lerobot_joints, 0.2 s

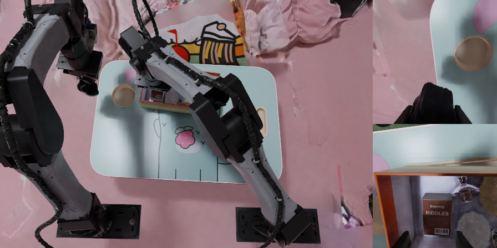R joints 41 145 118 -53 3 48, 401 109 70, 17 7 -98, -11 -99 -9, 47. L joints 6 118 91 -61 -8 12, 391 292 147, 1 13 -99, -11 -99 -13, 44. Camera 57 3 819, 28 1 -96, 2 -100 0
{"right_j1.pos": 41.1, "right_j2.pos": 145.2, "right_j3.pos": 118.2, "right_j4.pos": -53.0, "right_j5.pos": 3.4, "right_j6.pos": 48.1, "right_grip.pos": 51, "left_j1.pos": 5.7, "left_j2.pos": 117.9, "left_j3.pos": 90.8, "left_j4.pos": -61.4, "left_j5.pos": -7.5, "left_j6.pos": 12.1, "left_grip.pos": 47}

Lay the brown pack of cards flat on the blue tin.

{"right_j1.pos": 41.1, "right_j2.pos": 147.9, "right_j3.pos": 114.3, "right_j4.pos": -47.2, "right_j5.pos": 3.5, "right_j6.pos": 48.1, "right_grip.pos": 51, "left_j1.pos": 5.7, "left_j2.pos": 117.9, "left_j3.pos": 90.8, "left_j4.pos": -61.4, "left_j5.pos": -7.5, "left_j6.pos": 12.1, "left_grip.pos": 41}
